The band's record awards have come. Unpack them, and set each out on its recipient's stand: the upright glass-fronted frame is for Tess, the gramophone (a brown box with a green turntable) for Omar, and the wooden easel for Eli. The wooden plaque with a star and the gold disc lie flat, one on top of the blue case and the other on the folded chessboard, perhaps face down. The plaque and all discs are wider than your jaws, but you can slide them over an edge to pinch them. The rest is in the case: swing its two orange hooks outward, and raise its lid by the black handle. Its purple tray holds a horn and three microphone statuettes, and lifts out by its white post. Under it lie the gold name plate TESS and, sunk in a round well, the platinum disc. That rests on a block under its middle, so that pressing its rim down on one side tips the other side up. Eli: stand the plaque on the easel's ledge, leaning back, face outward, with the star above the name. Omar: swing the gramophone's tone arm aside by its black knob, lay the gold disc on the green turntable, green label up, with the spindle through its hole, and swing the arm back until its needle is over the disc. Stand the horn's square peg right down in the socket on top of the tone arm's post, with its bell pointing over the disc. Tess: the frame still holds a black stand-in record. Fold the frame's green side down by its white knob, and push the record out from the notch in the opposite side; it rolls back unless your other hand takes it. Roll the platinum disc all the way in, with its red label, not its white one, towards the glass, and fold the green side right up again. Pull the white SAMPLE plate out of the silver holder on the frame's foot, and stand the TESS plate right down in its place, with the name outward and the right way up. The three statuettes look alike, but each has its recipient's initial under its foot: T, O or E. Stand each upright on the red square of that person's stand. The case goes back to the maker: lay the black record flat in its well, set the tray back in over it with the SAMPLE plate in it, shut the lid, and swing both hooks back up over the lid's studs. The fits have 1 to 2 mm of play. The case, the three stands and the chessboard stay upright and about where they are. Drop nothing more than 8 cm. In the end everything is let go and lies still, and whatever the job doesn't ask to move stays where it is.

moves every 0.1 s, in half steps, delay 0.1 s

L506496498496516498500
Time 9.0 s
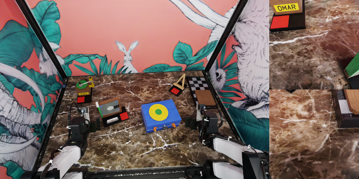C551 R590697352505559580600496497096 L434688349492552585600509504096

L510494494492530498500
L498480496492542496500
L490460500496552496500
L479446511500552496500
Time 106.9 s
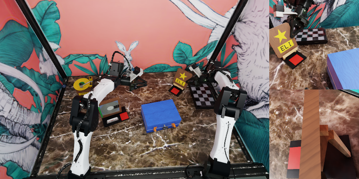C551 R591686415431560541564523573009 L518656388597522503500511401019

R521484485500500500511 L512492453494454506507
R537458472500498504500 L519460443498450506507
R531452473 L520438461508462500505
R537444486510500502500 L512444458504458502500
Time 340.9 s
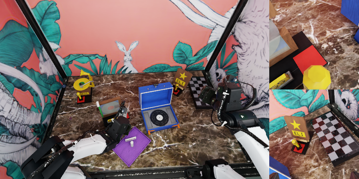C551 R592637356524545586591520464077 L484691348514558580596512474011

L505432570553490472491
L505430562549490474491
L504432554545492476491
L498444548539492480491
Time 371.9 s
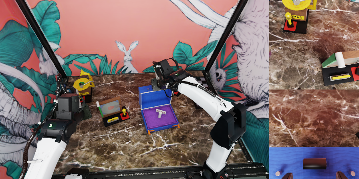C551 R532657384487577562597498523046 L439647342490567574598492520034

R495508516
R495510514
R495514512
R496512508
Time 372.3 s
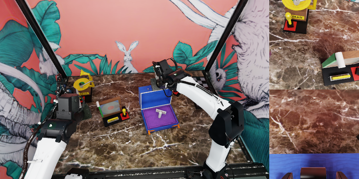C551 R532658386487576563597498522046 L439647342490567574598492520034

R496510506
R496508506
R496504504
R496504502
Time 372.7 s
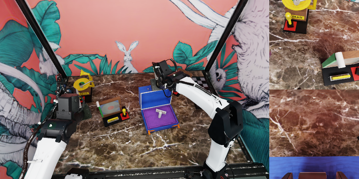C551 R532660387487576563597498522046 L439647342490567574598492520034

R496504502
R496502500
R496502500
R496502500
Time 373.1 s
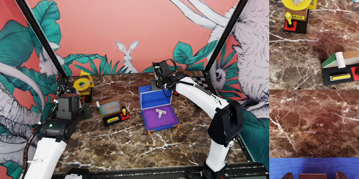C551 R532660387487576563597498522046 L439647342490567574598492520034

hold
hold
hold
hold
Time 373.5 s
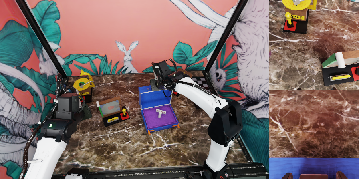C551 R532661387487577563597498523046 L439647342490567574598492520034

hold
R500498500500500500477
R500498500500500500477
R500498500500500500487
R500498500500500500495
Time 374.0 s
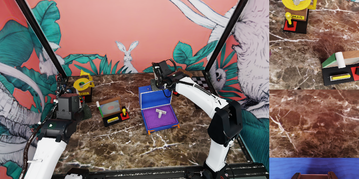C551 R532661387487577563597498523028 L439647342490567574598492520034

R500498500500500500495
R500498500500500500495
R503484474502500500505
R508470448
R511466440
R520468421502504500500
R522472413
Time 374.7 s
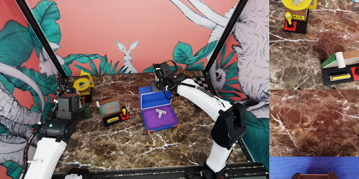C551 R532659383486576563597498523028 L439647342490567574598492520034

R524476405
R522482407504504502500
R522492409
R522498411
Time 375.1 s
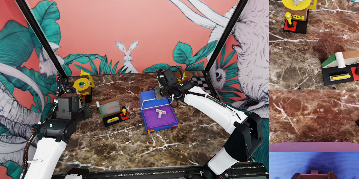C551 R535658370486576564597498523028 L439647342490567574598492520034

R520508415504504502500
R520514419504504504500
R518522423506504504500
R515528427506504504500
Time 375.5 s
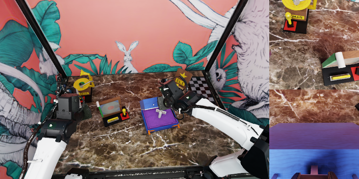C551 R538661356486576563597498523028 L439647342490567574598492520034

R513536433506504506500
R511540436506504506500
R509546444506504506500 L500500498500498500500
R506550450506504508500 L500502498500494500500
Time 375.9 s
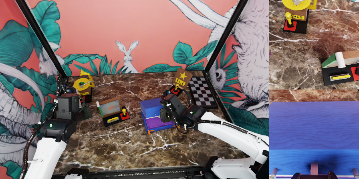C551 R541669345486576563597498523028 L439647342490567574598492520034

R502554460508504508500 L522510491502496502500
R500556466510504508500 L543518484504498502500
R499556474510502508500 L553528474504500502492
R497552482510502506500 L547532472504496502492
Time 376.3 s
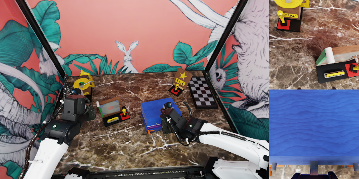C551 R542682335487578561597498523028 L445649340494567574598492516032

R496534490510502504500 L545532474504494502500
R498524494508502502500 L547534476504492504500
R500516496 L547538478504492504500
R500512496504502500500 L547538478504492504500
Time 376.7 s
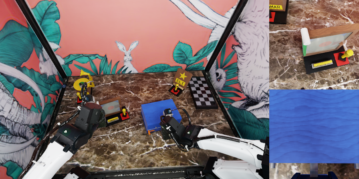C551 R543690333487578562597498523028 L457654335498567574599492510027

R500504498 L545540480504492504500
R502500500 L547538478504494502500
R502498500504500500518 L547536478506494502500
R502498500504500500518 L549536478506494502500
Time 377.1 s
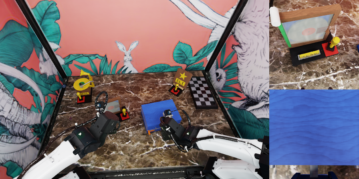C551 R543691332487578561597498523031 L469660330501567574600493505027

R511476482504502498512 L551536478506496504500
R520454465502504496500 L551536480506496504500
R520448463502502496500 L555530482506498502500
R515446473502502498500 L559524485508498500500
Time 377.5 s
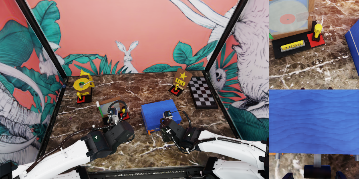C551 R543689329486578561597498526045 L481665325504568573600494500027

R537466480500498496500 L561524487508498500500
R563482477496492492500 L565520489508500498500
R573482479496484494500 L568518491508500498500
R573490477494476494500 L570516493508500498500
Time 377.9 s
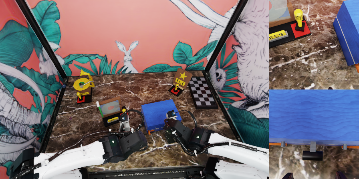C551 R547683327483577562596499527045 L493672321507569572600496495027

R556496491496464498481 L572520495510502498500
R542500502500454502481 L570522497510504498500
R537518518502450500489 L570524503508506500500
R529528529504448498500 L574526509508506502500
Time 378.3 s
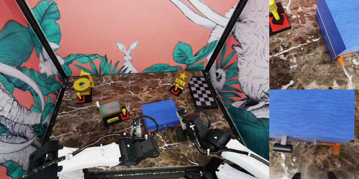C551 R559681328478577560594500535027 L505678318510569572599496490027

R524534535502452498500 L569524523506506504500
R522532537502456498500 L561528529506506506500
R505516524504464500500 L537514524506504506500
R490516506504472500500 L535514524504504506500
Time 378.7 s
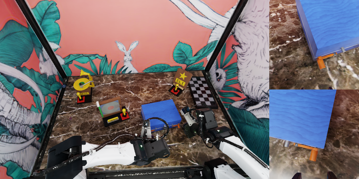C551 R569688334474580554589498546027 L517683320512568572599497486027

R482510495506478502500 L533516526504504506500
R486516491502486502500 L537520526504504506500
R490516492500490502500 L525520519502504506500
R490508494500494502500 L505520512500504508500
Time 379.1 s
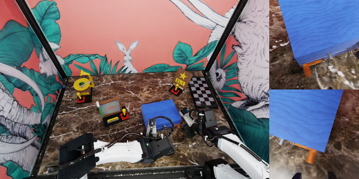C551 R569691334470580552585497553027 L523686323513568572599497484027

R490502496 L492518510500502508500
R490498496 L484520509498500510500
R492500496 L478526505497498512500
R492500496 L474530503497498514500
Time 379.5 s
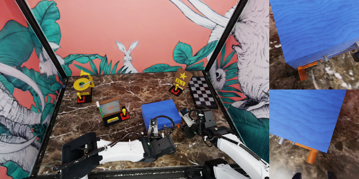C551 R569692334470580551584497554027 L524687324515568572599497483027

R492500496 L472534503497498514500
R492500496 L468536501495498516500
R494500496 L468536501495498516500
R496498498 L470532501497498514500
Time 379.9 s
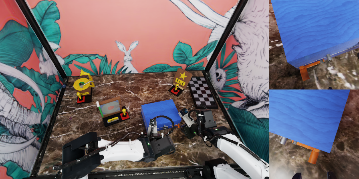C551 R568692334469580551584497555027 L523688324514569571599498483027

L472528501497500514500
L474526501499500512500
L478522503499500512500
L478520503499498512500
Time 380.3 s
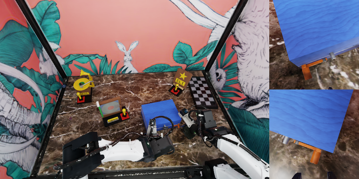C551 R568692334468580551584498555027 L522690324513570571599499483027

L482516503500498510500
L484512501500500508500
L488506499500500506500
L492502500
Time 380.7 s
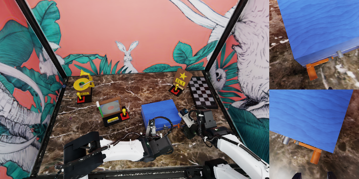C551 R568692334468580551583498555027 L521692324510570570599502484027

L498496502
L500496502
L500496502
L502496502
L502496502
L502496502
L502496502
L502496502
L502496502
L502496502
R496510510502500500500 L506506510
R493518518504502502500 L507512516502500496500
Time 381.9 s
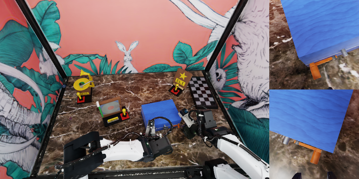C551 R567692334468580551583498555027 L520692324509571570599503483027

R493520522 L509516518
R495522518 L509520516
R495518518 L508522510
R495518516 L506524508
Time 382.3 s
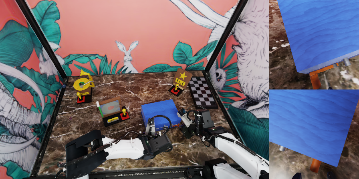C551 R566695336467579552583498556027 L520694327509570571599503485027

R497520512 L502524506
R497518512 L502526506
R500518508498504500500 L500524504498502502500
R500518504496502498500 L500524502
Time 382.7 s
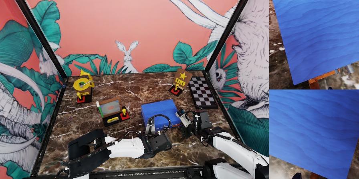C551 R565697337467579552583498556027 L521695329509569572599503485027

R502514502 L498520498
R504510502 L500516496
R504508502 L500514496
R506508502 L500514496
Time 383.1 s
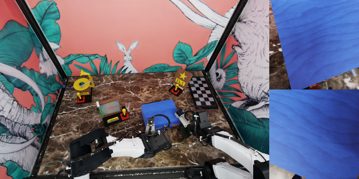C551 R565698337467579551582498557027 L520696330509569572599503485027

R506508500 L500514496
R506508500 L498512496
R506506500 L500510496
R504506500 L502506496
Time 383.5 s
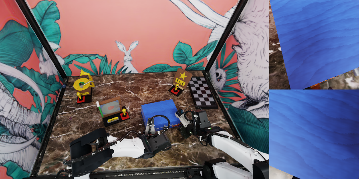C551 R565699337467580551582498557027 L520698329509569572599504484027

R504504500 L504502496
hold
hold
hold
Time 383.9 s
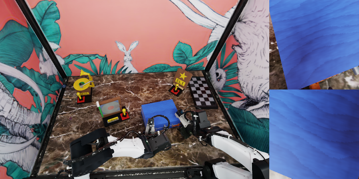C551 R565699337468580551583498556027 L520698329509570571599503484027

hold
R500500500500500500483 L500500500500500502484
R500500500500500500483 L500500500500500502484
R500500500500500500491 L500500500500500502491
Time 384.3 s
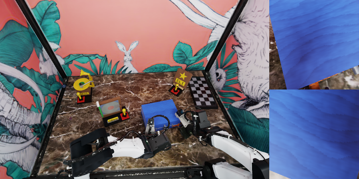C551 R566699337468580551583498556018 L520698329509570571599503484018

R498500498500500502494 L500498500500500500495
R498500498500500502494 L500498500500500500495
R498500498498500502495
R496484496498502500505 L506476498500500500506
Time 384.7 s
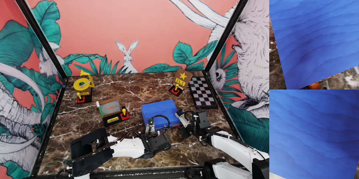C551 R566700338469580551583497555016 L520698329509570571599503484015

R494468494496502500500 L512454497
R484454493498504500500 L524450497500500500500
R472444495 L532454501500500500500
R460456494 L546460504
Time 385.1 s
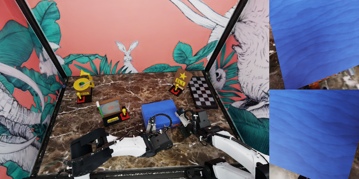C551 R564696337469580552584497554016 L521695329507571570598506484015

R452466494 L554468508502500494500
R458484492500500502500 L542488508
R464496492500496504500 L526502505
R482502497 L510506502
